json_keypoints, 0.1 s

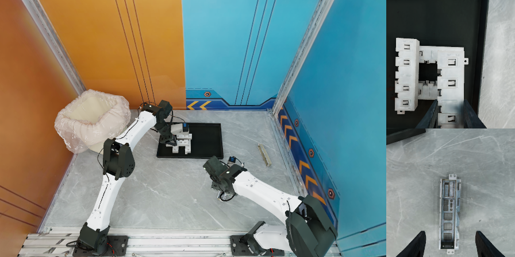R 219 -200 73, 35 -15 -92, -34 -94 2, 62. L 453 37 77, -1 -40 -92, -100 -4 4, 31. Camera -122 -57 871, 64 0 -77, 0 -100 0
{"right": {"points": [177.1, -182.2, 184.1, 233.2, -160.8, 72.4, 205.5, -238.4, 74.0]}, "left": {"points": [454.6, 85.3, 186.7, 427.6, 36.3, 77.5, 478.0, 38.6, 75.7]}}

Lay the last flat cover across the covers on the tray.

{"right": {"points": [177.2, -185.0, 186.3, 237.1, -166.4, 75.9, 206.5, -243.5, 77.5]}, "left": {"points": [454.3, 83.4, 194.1, 432.4, 33.8, 84.7, 476.8, 35.1, 84.3]}}
